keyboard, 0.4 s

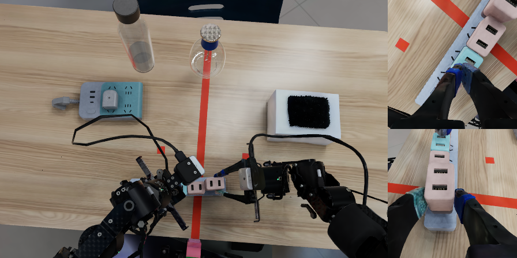R 64 697 50, -92 40 -5, -5 0 100, 26. L -27 683 45, 30 93 21, 58 0 -82, 0. Camera 769, 2 97 25, 100 -2 0

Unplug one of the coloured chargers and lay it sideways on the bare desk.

R> d15 r35 s5 e1 l6 x12
